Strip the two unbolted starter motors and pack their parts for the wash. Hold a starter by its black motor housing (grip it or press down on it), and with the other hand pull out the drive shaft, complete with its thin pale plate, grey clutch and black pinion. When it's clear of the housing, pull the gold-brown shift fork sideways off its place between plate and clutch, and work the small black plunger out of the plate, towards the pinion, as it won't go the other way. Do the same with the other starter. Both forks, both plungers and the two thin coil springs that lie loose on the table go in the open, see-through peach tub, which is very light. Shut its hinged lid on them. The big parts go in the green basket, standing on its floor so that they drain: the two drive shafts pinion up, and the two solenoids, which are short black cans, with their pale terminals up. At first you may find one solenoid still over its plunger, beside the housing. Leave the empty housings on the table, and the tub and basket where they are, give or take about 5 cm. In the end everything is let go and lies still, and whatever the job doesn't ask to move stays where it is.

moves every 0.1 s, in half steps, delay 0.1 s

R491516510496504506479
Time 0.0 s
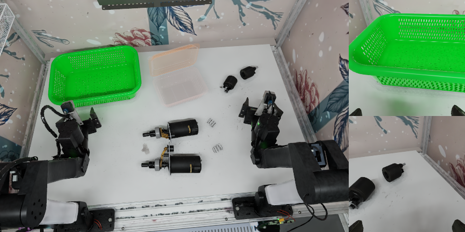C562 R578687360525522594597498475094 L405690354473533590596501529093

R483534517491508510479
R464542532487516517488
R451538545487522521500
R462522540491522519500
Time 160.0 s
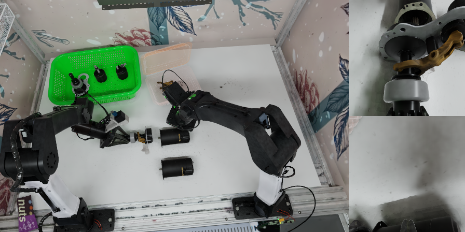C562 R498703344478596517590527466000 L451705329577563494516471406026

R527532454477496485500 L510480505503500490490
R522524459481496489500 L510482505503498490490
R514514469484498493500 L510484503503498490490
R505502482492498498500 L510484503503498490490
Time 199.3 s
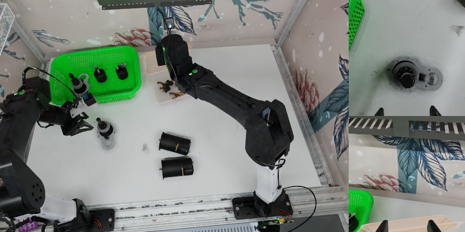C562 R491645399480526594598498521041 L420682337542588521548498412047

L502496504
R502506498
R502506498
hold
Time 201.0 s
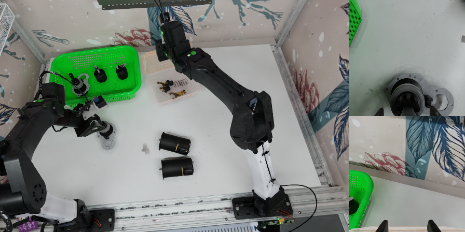C562 R488658409472549582594499533041 L427692341545586525549500413047

R527538421469500490500 L502524502496500506500
R532538406463500488500 L500524502494500506500
R528522401463500490500 L498522502496500506500
R519512413468500492500 L498522502496502506500
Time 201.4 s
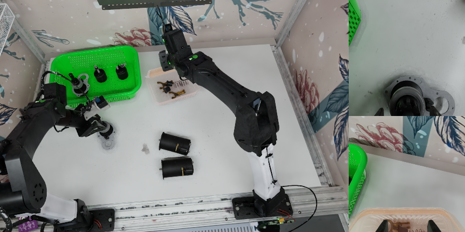C562 R492668399476565572594498533041 L427692341545586525549499413047

R515514423470500492500 L498522502496502506500
R512528435478500495500 L498522500494502506500
R511544443482500497500 L498518500496502506500
R511552445488500499500 L498510500
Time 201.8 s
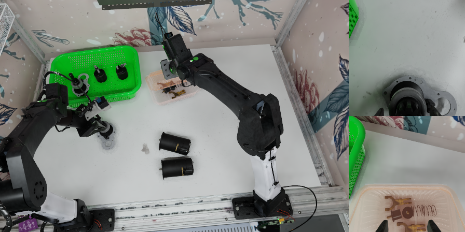C562 R495676390479575563594498533041 L427695341544587523549498413047

R505542454
R498508470506500506500
R491492481510500509500
R489484489513502511500
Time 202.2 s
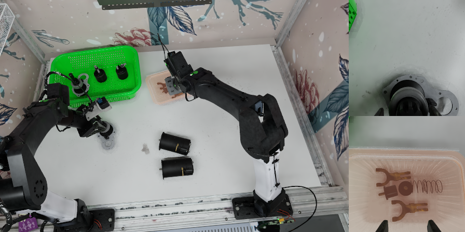C562 R498688384482579558594497534041 L427695341542588523549499413047

R493488488511502511500
R493486488510502509500
R492484494510502509500
R494490492508502504500
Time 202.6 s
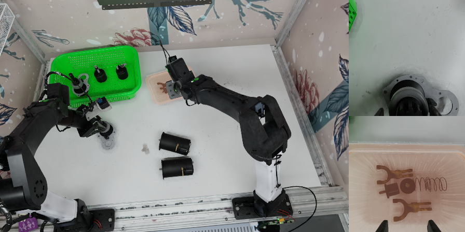C562 R498691382479577561594499533041 L427695341542588523549499413047

R497494490506502504500
R497500488
R499502486
R499508484
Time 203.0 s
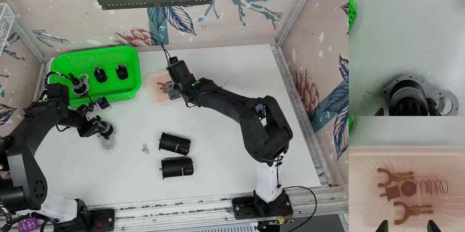C562 R497691383478574564594500533041 L427695341542588523549499413047

R501514482
R501518480
R501518478494500498500
R503518478492500496500
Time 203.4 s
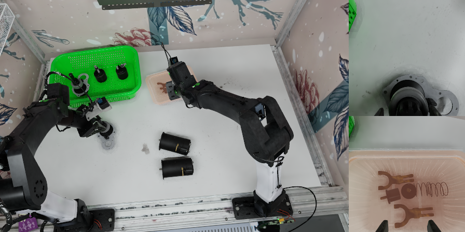C562 R497691383477572566595500533041 L427695341542588523549499413047

R503518476490500495500
R503518476490500495500
R503518476490500495500
R503518476490500495500
R503518476490500495500
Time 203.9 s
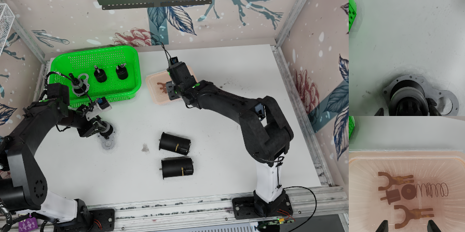C562 R497691383477572566595500532041 L427695341542588523549499413047

R503518478490498495500
R505518480490498495500
R505518484492498496500
R505516486492498496500
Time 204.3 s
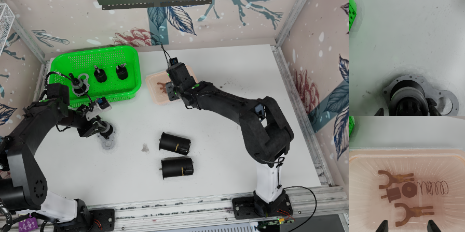C562 R497691382478572566595500532041 L427695341542588523549499413047

R505514488492498498500
R504514492494500498500
R502514492494500498500
R502514494
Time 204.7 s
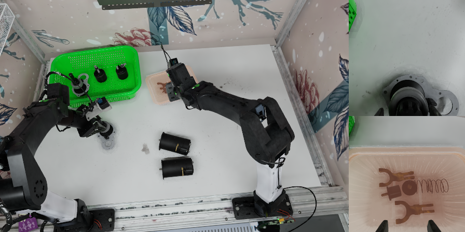C562 R497691382478573565595500532041 L427695341542588523549499413047

R502514494
R507498488494498496510 L500500500500500500460
R511482483494498496510 L500500500500500500460
R521454479494500496505 L500500500500500498473
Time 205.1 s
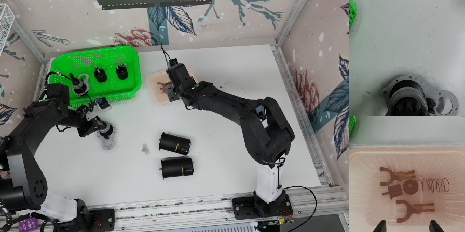C562 R497691380478574563594500533050 L427695341543588522549499413025

R527428484 L500500500500498500476
R520424495 L500500500500498500476
R524402499512502507500 L500500500500498500476
R530384502519502511500
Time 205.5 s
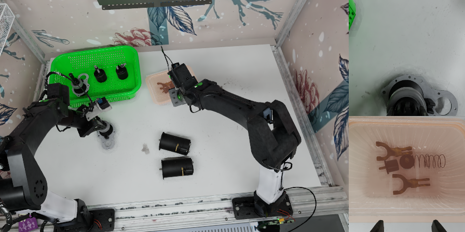C562 R502690371483583554594497534050 L427695341543588523548499413025

R532380504523502513500
R536388500523502511500
R536404504523502511500
R536418504521502509500
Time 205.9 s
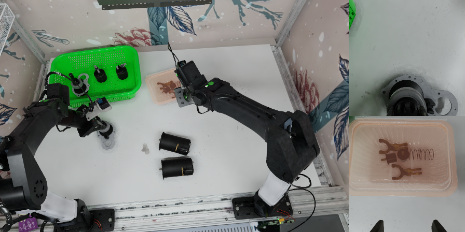C562 R507680366481582554594499534050 L427695341543588523548499413025

R529424510521502509500
R517426521523500509500
R510428527523500509500
R508430529524500507500
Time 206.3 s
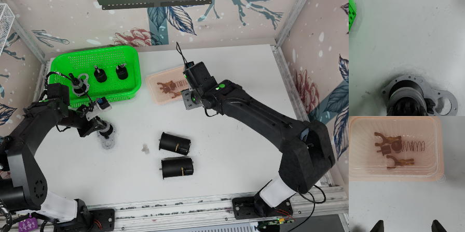C562 R513677361481582554594500534050 L427695341543588523549499413025

R508430529524500507500
R508428529523500509500
R510430531523500509500
R508430531523500509500
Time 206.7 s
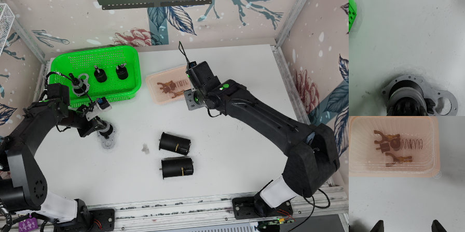C562 R515674359481582553594500534050 L427695341543588523549499413025

R508432531523500509500
R504434532525500510500
R502438534525502510500
R498440538525502510500
